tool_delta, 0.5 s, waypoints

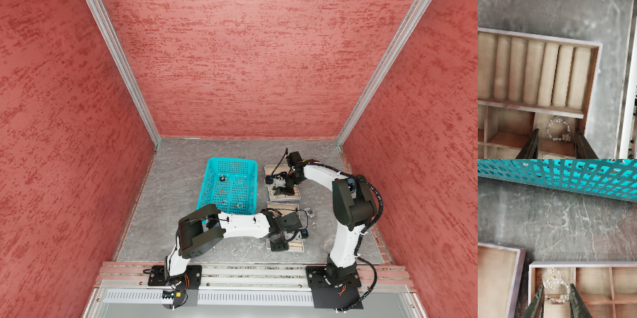R 182 832 475, -51 86 1, -6 -5 100, 27. L 182 849 242, 34 94 2, 4 1 -100, 36. Camera 880, 0 77 63, 100 0 0

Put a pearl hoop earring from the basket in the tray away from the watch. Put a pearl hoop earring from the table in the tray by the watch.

R493496510503499502494 L511495454504509497494
